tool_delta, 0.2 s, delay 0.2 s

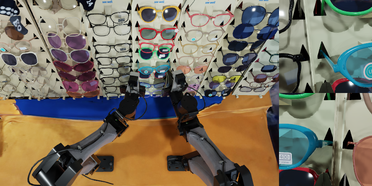R 133 666 323, -27 2 96, 96 2 27, 0. L -3 657 315, 18 0 98, 98 2 -18, 0. Camera 903, 1 94 33, 100 -2 0

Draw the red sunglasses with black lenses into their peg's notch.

R493471494514500498500 L492527491485500502500
